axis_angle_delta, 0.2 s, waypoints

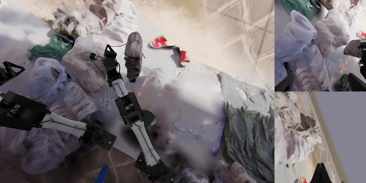R 481 390 328, 78 62 4, 19 -30 93, 2. L 69 584 492, 57 16 -81, 68 -65 35, 95. Camera 88 -26 1034, 29 15 -94, 47 -88 0

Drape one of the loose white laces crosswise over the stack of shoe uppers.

right position: 0.0 -0.1 -0.4; rotation: 0.85 0.08 -0.51 1.6; gripper: 0.0
left position: 0.0 0.0 0.0; rotation: -0.67 0.33 0.66 0.1
